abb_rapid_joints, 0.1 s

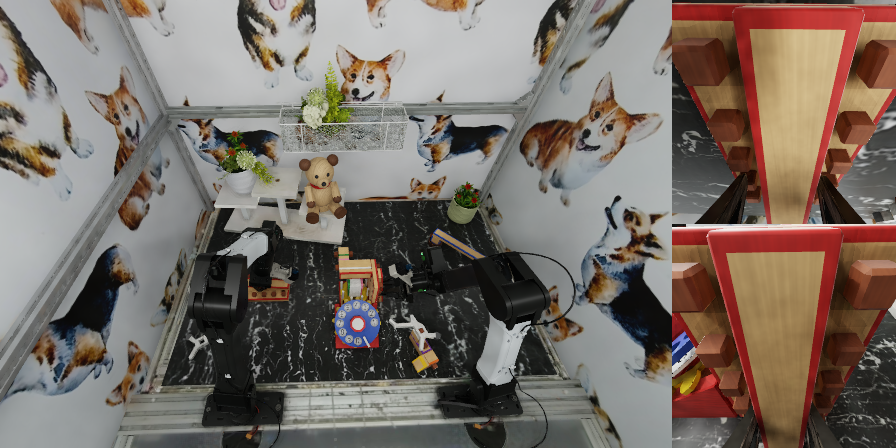R joints 10 111 45 10 -71 -55, 306 -84 65, 0 96 -27, 100 0 1, 31. L joints -6 113 77 -55 -14 84, 356 309 39, 2 26 -97, -100 1 -2, 50. Camera -130 71 884, 65 -2 -76, -3 -100 0
T_ROB_R: MoveAbsJ [10.3,110.7,45.2,10.0,-71.2,-54.6], vmax, fine, tool0;
T_ROB_R: g_MoveTo 31.2;
T_ROB_L: MoveAbsJ [-6.0,112.6,76.8,-54.8,-14.4,84.2], vmax, fine, tool0;
T_ROB_L: g_MoveTo 49.8;

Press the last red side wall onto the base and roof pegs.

T_ROB_R: g_MoveTo 0.0;
T_ROB_L: MoveAbsJ [-5.7,112.7,76.1,-54.9,-14.9,84.7], vmax, fine, tool0;
T_ROB_L: g_MoveTo 49.2;
